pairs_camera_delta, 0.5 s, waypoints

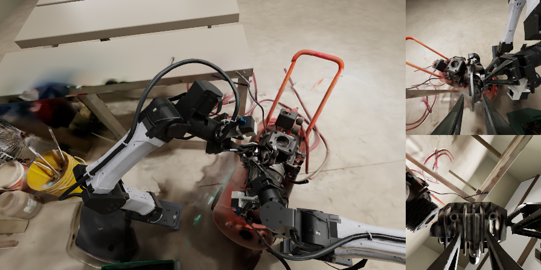R 158 92 620, -20 -74 64, -67 -38 -64, 40. L 103 24 586, 80 35 49, -15 91 -40, 30. Camera 1343, -9 -49 -87

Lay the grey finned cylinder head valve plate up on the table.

R: position x=+0 y=+0 z=+0 rotation rx=+0.0 ry=+0.1 rz=+0.0 grip=-40 | L: position x=+14 y=+5 z=+14 rotation rx=-0.4 ry=-1.0 rz=-0.8 grip=-1
